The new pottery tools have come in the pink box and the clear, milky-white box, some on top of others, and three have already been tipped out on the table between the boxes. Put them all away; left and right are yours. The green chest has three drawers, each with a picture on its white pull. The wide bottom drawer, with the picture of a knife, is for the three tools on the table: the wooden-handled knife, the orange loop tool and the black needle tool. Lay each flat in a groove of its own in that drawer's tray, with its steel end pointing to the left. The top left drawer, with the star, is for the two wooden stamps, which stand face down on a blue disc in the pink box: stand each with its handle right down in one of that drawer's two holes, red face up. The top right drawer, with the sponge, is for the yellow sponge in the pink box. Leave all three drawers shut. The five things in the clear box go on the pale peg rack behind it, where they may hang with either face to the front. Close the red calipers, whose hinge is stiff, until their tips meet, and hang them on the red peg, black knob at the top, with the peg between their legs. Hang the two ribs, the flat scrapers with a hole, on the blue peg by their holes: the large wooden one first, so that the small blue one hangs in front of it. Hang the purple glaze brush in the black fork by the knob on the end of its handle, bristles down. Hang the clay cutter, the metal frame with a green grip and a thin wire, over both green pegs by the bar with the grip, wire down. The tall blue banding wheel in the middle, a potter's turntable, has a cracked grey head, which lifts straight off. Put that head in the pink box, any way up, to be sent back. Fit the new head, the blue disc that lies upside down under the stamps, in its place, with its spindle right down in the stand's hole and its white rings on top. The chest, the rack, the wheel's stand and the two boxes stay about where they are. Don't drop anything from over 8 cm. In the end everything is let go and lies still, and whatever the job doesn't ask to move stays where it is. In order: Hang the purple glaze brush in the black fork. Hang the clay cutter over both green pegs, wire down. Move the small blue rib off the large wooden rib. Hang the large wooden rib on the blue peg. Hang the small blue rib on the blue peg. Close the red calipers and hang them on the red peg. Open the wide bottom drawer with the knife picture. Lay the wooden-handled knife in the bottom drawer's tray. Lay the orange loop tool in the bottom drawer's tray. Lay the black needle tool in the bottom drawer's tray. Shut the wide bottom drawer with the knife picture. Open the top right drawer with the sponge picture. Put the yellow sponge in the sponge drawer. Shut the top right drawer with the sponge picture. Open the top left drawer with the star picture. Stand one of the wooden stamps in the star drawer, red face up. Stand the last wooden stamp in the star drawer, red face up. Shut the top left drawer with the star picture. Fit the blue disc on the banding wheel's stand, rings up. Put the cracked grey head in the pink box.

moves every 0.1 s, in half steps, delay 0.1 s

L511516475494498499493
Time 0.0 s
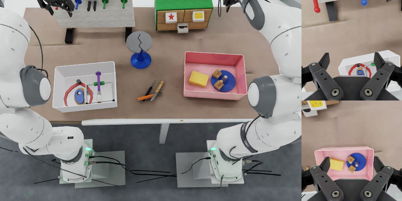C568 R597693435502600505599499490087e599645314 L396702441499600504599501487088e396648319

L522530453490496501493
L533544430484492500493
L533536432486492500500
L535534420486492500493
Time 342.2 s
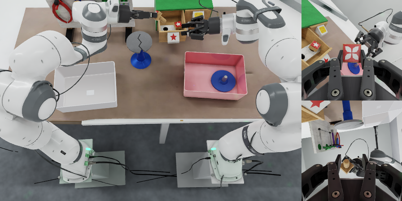C568 R536706423405529507488487402046e604644306 L507694433594528517532437429038e405647315

R570520457503494450500 L526544562518524547490
R570522461505494450500 L524542564520524547490
R569522463505494450500 L522540563520524547490
R569522463505494448500 L522538563520524545490
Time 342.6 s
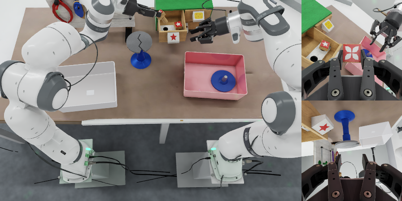C568 R548712417415553504489490401046e606643300 L511699440588546510533453418038e411651324

R571522463503496448500 L522538563520524545490
R571520463503496448500 L522540565522522547490
R571520463505494448500 L524540566522522547490
R573520463505494448500 L524538566522520547490
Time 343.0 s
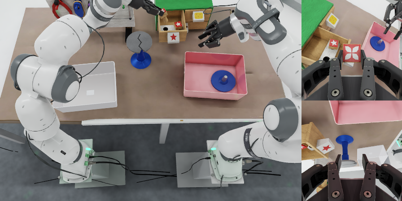C568 R559717413433574501491493401046e606643295 L514703447579561505529470409038e417656333

R574522461505494448500 L526538566524520550490
R574524461505494448500 L524540566524518548490
R574524461505494448500 L524542564522518545490
R574528457505494448500 L521548557521514541490
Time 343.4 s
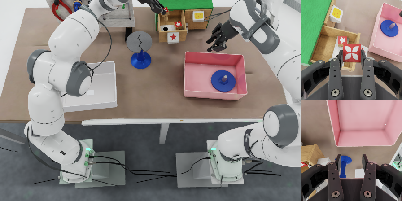C568 R570722409455589499494496400046e605644291 L517708454566575503521486403038e424664342

R576528456505494448500 L517554555519512537490
R576530456505494448500 L512564544516506530490
R576528456505494448500 L506572533513502524490
R576530456507494448500 L499578524510500517490
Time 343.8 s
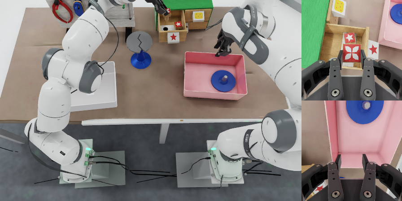C568 R582728405484599498498498400046e604644287 L521717459555583504514495401038e430674350

R576530456507494448500 L493580519508498513490
R572536457507494448500 L492584517509498511490
R570538457507494446500 L489588511509498511490
R562544460507494446500 L491564507509498509490
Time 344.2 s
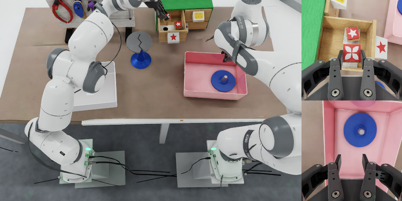C568 R591733401507600498501498400046e602644285 L521727461553584504514496401038e432676351

R558550461507494446500 L494538503507498509490
R549552464507494450500 L494516501507498507490
R540550469506494454500 L494506501507498507490
R534542474505494462500 L494504503507498507490
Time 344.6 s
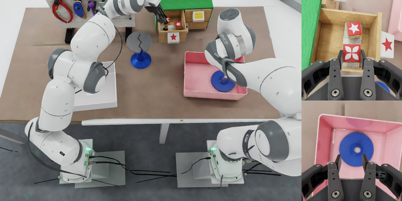C568 R598741396533594500503499400046e599644283 L521733461553585504514496401038e432677351

R524526483505496474500 L494504501507498507490
R522520489505496478500 L492504501505500507490
R523516493505496480500 L492504499503500504490
R521518495505496480500 L490500497
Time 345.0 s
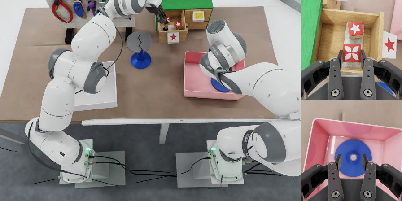C568 R601746393545589501505499400046e597645283 L521734462551586506514499401038e433676351

R519520496504496482500 L490498499
R516520498502498484500 L492496497
R516520498502498484500 L496498497
R514520500502498484500
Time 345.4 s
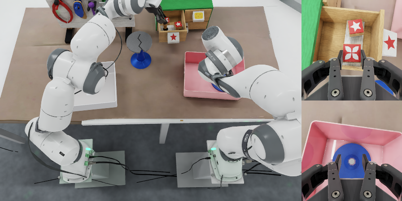C568 R602748392552586503507499400046e596645283 L520733462550586507515500401038e432675350

R512518502502498486500
R510514503501498490500 L504502501
R509508505501498494500
R509504507
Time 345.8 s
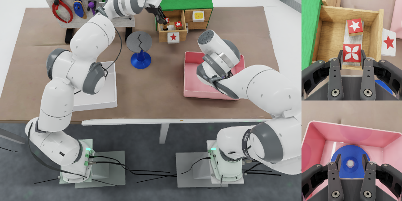C568 R603750391556583503507499400046e595644284 L520733461550586507515499401038e432675350

R509502507
R509502507
R507504505
R504504503
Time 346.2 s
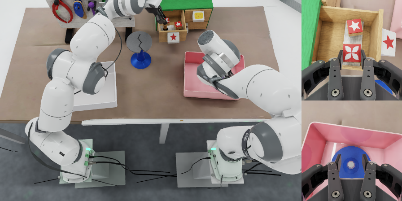C568 R604750392557582504508499400046e595644285 L520733461550586507515499401038e432675350

hold
hold
hold
hold
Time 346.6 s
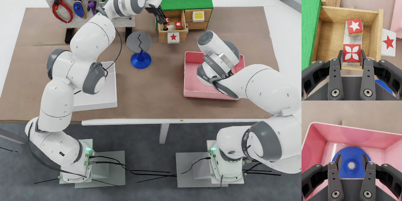C568 R604751392557582504508499400046e594644285 L520733461550586507515499401038e432675350

hold
hold
hold
hold
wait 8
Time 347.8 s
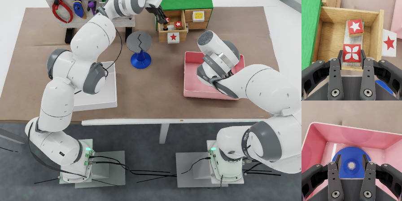C568 R604751392557582504508499400046e594644285 L520734461550586507515500401038e432676350

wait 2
L498504498
L501506494
L501512492
L501518492
L501516492
L501520490
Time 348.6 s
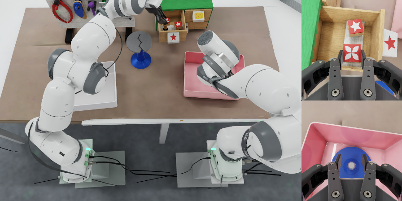C568 R604751392557582504508499400046e594644285 L521734462550586507515500401038e433676350

L502520488
L502520488
L502520486
L502522486
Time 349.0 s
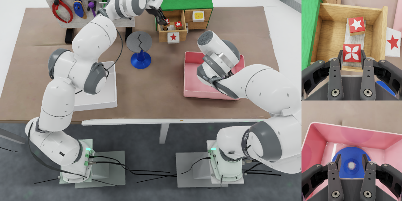C568 R604751392557582504508499400046e594644285 L521737462550586507515500401038e433676350

L500522488
L500524488
L498526488
L498522488
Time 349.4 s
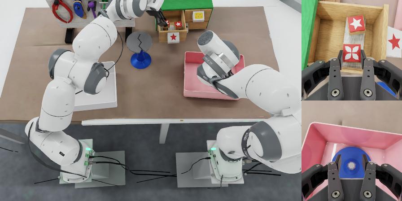C568 R604751392557582504508499400046e594644285 L521739462550586507515500401038e433676350

L498516488
L498510488
L497508490
L497506490
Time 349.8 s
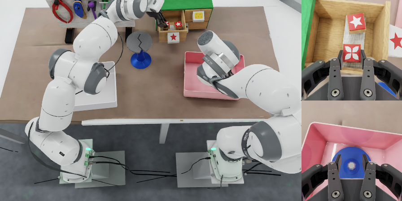C568 R604751392557582504508499400046e594644285 L521741462550586507515500401038e433677350

L497504490
L497500490
L497496490
L497496490
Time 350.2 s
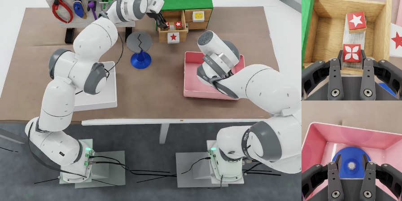C568 R604751392557582504508499400046e594644285 L521742462550586508515500401038e433676350

L499496490
L499496490
L499496492
L499498492
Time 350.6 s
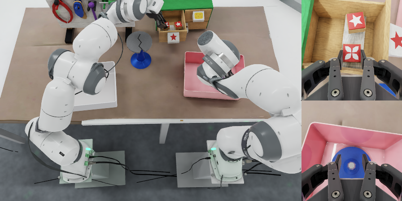C568 R604751392557582504508499400046e594644285 L521742461551586508515500401038e433676350

L499498492
L499498492498500502517
L499498492498500502517
L499498492498500502517
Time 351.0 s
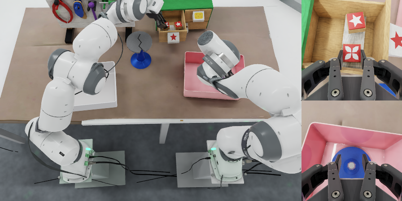C568 R604751392557582504508499400046e594644285 L521742461551586508515500401043e433675349

L499496494498500502512
L500496498
hold
L501502506
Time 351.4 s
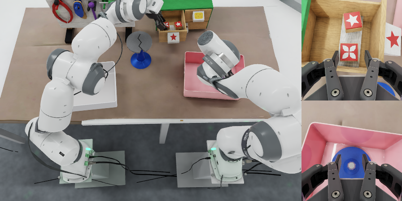C568 R604751392557582504508499400046e594644285 L520741460551586507514499401055e433674349

L501504506
L501504506
L501504506
L501504506
L501504506
L501504506
L501504506
L501502506
L501502506
L501500506
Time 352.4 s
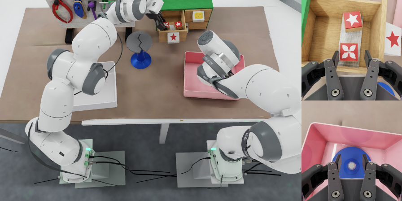C568 R604751392557582504508499400046e594644285 L520741460550586507515499401055e433675349

L501498506
L501498504
hold
hold
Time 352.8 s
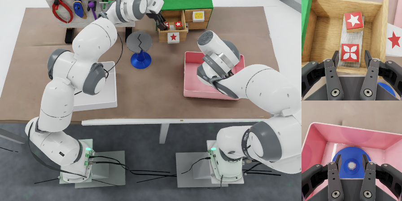C568 R604751392557582504508499400046e594644285 L521741460550586507515499401055e433675349

hold
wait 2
L492468499
L484434498
L487418478500498498492
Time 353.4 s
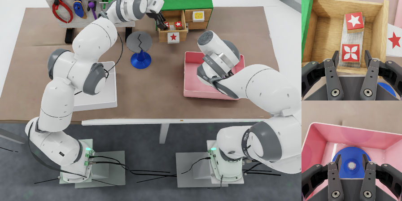C568 R604751392557582504508499400046e594644285 L521740461550586507515500401055e433675349

L490414456500496498492
L504438426499494496474
L513464401498492498481
L519488386498490498482
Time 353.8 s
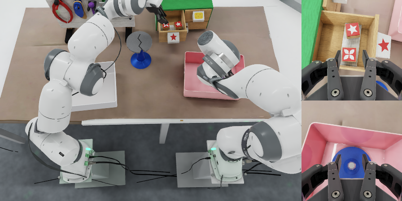C568 R604751392557582504508499400046e594644285 L522729458550586509518500402038e432671346

L513500401500492498500
L511504399501490496482
L507502398501490496482
L510500392501488496483
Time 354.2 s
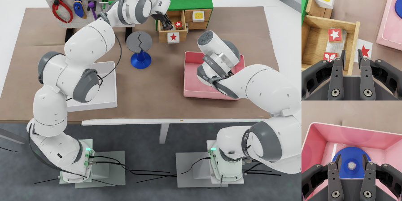C568 R604751392557582504508499400046e594644285 L527728446551586511522500402020e431664337

L507498404501492496500
L504512408501492496491
L501528413503492496491
L497552433503494496491
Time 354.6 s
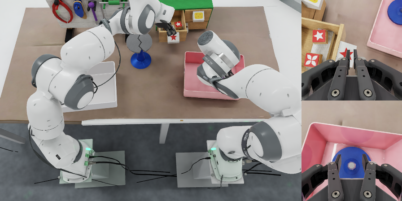C568 R604751392557582504508499400046e594644285 L531729434551585514527499404002e429659330

L493568449
L486578466
L485580478
L489564507
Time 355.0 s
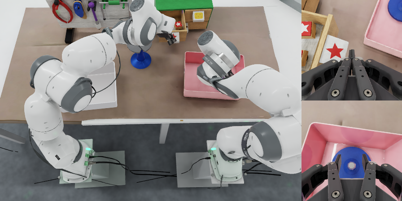C568 R604751392557582504508499400046e594644285 L531738430550585515529500404001e429658329

L493548535
L495528566501502494499
L499512587501502492499
L504504575501504492499
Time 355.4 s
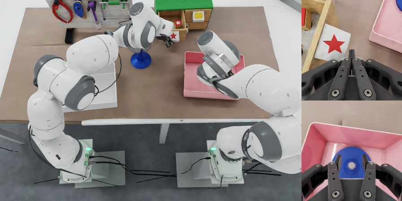C568 R604751392557582504508499400046e594644285 L529745434549586516530500405001e430660332

L505504581501504492499
L507504588501504492499
L507502571499506492499
L508504580499506492499
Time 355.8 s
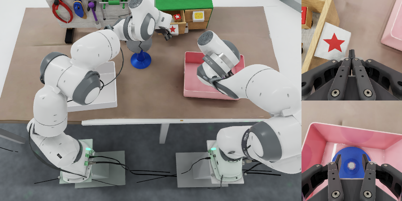C568 R604751392557582504508499400046e594644285 L528745445549586517531501405001e432666338

L507502582499506492499
L507502566501504492499
L507502566501504492499
L508502560501504492499
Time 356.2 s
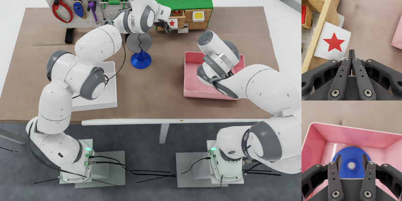C568 R604751392557582504508499400046e594644285 L528746455549586516531500405001e434672344

L508502547501506494499
L508500547501506494499
L506500543501506494499
L505500537501504494499
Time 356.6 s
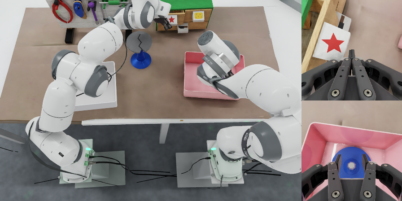C568 R604751392557582504508499400046e594644285 L528746462549586515530500405001e436677349

L503498535503504494499
L504498533503504494499
L503496527501504494499
L501496526501504494499
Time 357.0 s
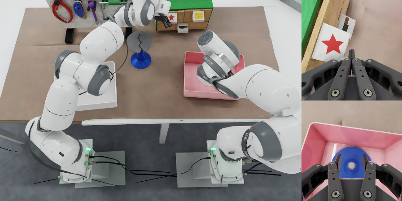C568 R604751392557582504508499400046e594644285 L528746465549586516530500405001e437680351

L501496526501504494499
L501496526501502494499
L500496532503502494499
L498494532505500493499
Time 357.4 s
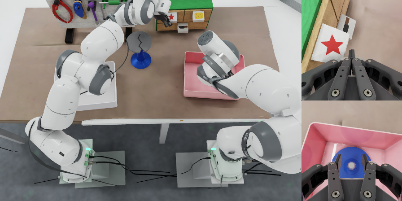C568 R604751392557582504508499400046e594644285 L529747466549586514529499404001e437683353

L498494532505500493499
L496494532505498493499
L496494532505498493499
L496494532505498493499
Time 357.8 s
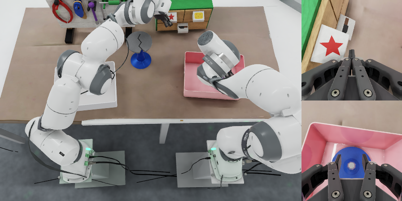C568 R604751392557582504508499400046e594644285 L529747466549586513528498404001e437683353

L496494532505498493499
L496494532505498493499
L496494532505498493499
R500516500 L496468518505498493499
R500532500 L496440503505498493499
R500546502 L496414487505498493499
R499546506 L494416485505498493499
R498548512 L488414466497498490499
